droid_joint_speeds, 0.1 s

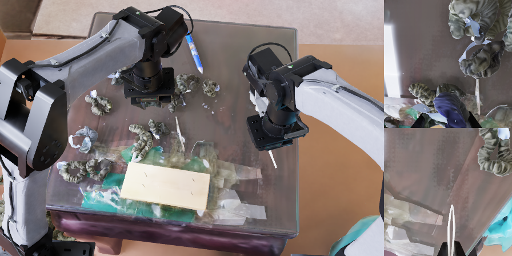R joints 31 97 70 -63 1 13, 250 -151 83, -1 0 -100, 31 -95 0, 7. L joints -32 118 99 -70 1 -38, 338 105 82, -1 1 -100, 11 -99 -1, 38. Camera -88 -7 843, 44 3 -90, 5 -100 0

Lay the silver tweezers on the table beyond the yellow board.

[0.03, 0.12, 0.09, 0.03, 0.01, 0.04, 0.97, 0.06, -0.02, -0.03, 0.01, -0.01, 0.13, 0.65]
